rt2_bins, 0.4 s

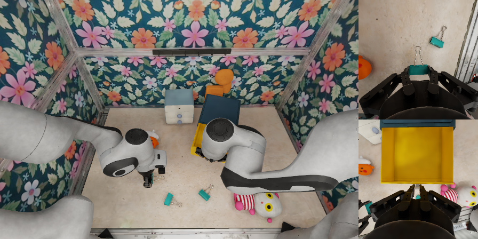R 319 -61 193, 26 -8 -96, -32 -95 -1, 14. L 285 208 89, 0 1 -100, -100 -6 0, 48. Camera -51 77 889, 65 -1 -76, -3 -100 -1

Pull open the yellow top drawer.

0 119 132 128 128 132 128 255 128 128 128 128 128 128 230
